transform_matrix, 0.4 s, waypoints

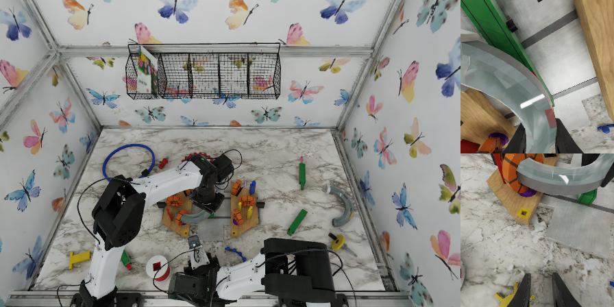R 139 40 36, 73 25 -63, 34 -94 2, 25. L 291 17 65, 1 0 -100, -48 -88 0, 29. Camera -122 -60 883, 63 0 -78, 0 -100 0
right matrix: 0.588 0.339 0.735 0.139 0.225 -0.941 0.255 0.040 0.777 0.016 -0.629 0.036; gripper: 0.025
left matrix: 0.875 -0.483 0.009 0.291 -0.483 -0.875 -0.005 0.017 0.010 0.000 -1.000 0.065; gripper: 0.029

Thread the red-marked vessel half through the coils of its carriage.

right matrix: 0.587 0.339 0.735 0.139 0.224 -0.941 0.255 0.041 0.778 0.015 -0.629 0.036; gripper: 0.026
left matrix: 0.763 -0.647 0.005 0.280 -0.647 -0.763 -0.008 0.022 0.009 0.003 -1.000 0.065; gripper: 0.000
